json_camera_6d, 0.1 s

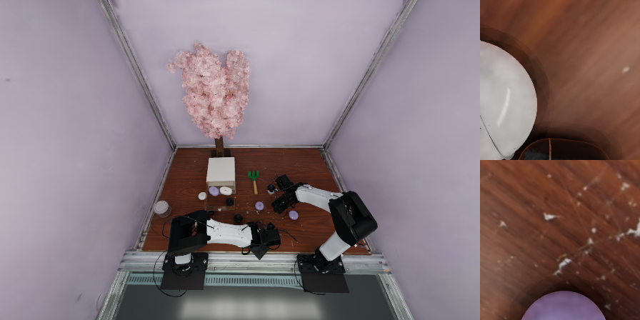R 222 259 900, -10 53 84, 79 -47 39, 62. L 79 411 773, 13 54 83, 68 57 -47, 60. Camera 876, -1 -64 -77
{"right": {"position": [0.222, 0.259, 0.900], "rotation": [-0.600, -0.707, 0.374, 0.794, -0.468, 0.388], "gripper": 0.062}, "left": {"position": [0.079, 0.411, 0.773], "rotation": [0.727, -0.620, 0.295, 0.675, 0.565, -0.474], "gripper": 0.060}}

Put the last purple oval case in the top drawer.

{"right": {"position": [0.223, 0.260, 0.900], "rotation": [-0.600, -0.705, 0.377, 0.794, -0.468, 0.388], "gripper": 0.055}, "left": {"position": [0.079, 0.411, 0.773], "rotation": [0.727, -0.620, 0.294, 0.674, 0.566, -0.474], "gripper": 0.061}}
